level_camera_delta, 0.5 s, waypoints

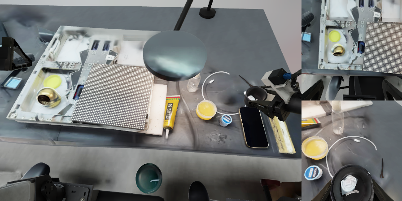R 335 452 263, -49 63 60, 65 -19 73, 59. L -333 263 251, 2 89 45, 100 1 -5, 93. Camera 566, -2 87 48, 100 3 0

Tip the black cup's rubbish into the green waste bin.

R452479480510498482489 L500500500
